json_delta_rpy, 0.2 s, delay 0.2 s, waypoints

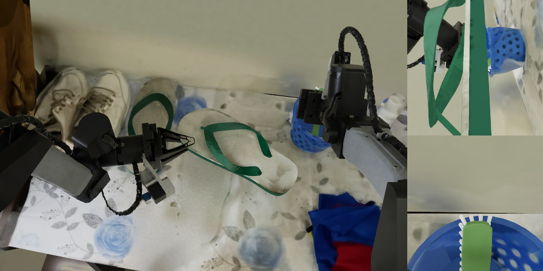R 532 -252 114, 75 0 -66, 1 -100 1, 83. L 377 21 119, 31 -95 -2, 8 5 -100, 10. Camera -8 -74 799, 51 9 -85, 16 -99 0

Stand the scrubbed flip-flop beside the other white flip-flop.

{"right": {"position": {"x": -57.3, "y": 15.1, "z": 37.7}, "rotation": {"roll": -3.3, "pitch": 4.7, "yaw": 14.5}, "grip": 1.00}, "left": {"position": {"x": 0.0, "y": 0.0, "z": 0.3}, "rotation": {"roll": 0.1, "pitch": -0.7, "yaw": 0.3}, "grip": 0.00}}
